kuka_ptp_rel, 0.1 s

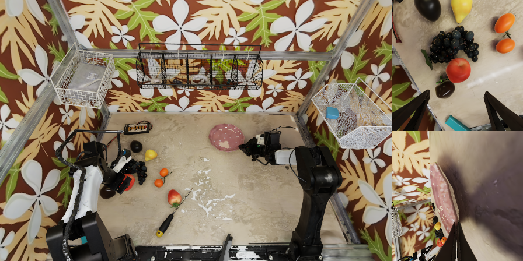R joints 3 121 63 17 -35 63, 487 -177 29, 56 61 -56, -39 -40 -83, 3. L joints 20 76 55 -51 9 48, 267 376 118, 30 -6 -95, -49 -87 -11, 96. Camera -96 72 885, 63 -2 -78, -1 -100 1

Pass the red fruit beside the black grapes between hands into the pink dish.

R: PTP_REL {A1 0.07, A2 -1.38, A3 0.80, A4 -2.55, A5 -0.46, A6 -0.67}
R: GRIP(0.0)
L: PTP_REL {A1 -0.39, A2 1.10, A3 -1.22, A4 2.54, A5 -0.15, A6 0.51}
